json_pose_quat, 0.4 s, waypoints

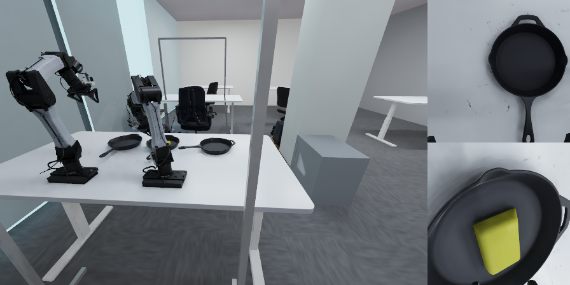R 336 -31 115, 47 -11 -88, 87 -14 48, 36. L 275 279 328, 49 0 -87, 0 -100 0, 94. Camera -650 -505 487, 92 6 -40, 7 -100 0
{"right": {"position": [0.336, -0.031, 0.115], "rotation": [0.200, 0.741, 0.625, 0.146], "gripper": 0.036}, "left": {"position": [0.275, 0.279, 0.328], "rotation": [0.001, 0.967, 0.001, 0.255], "gripper": 0.094}}

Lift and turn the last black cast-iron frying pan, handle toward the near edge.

{"right": {"position": [0.330, -0.129, 0.099], "rotation": [0.168, 0.888, 0.423, 0.069]}, "left": {"gripper": 0.095}}
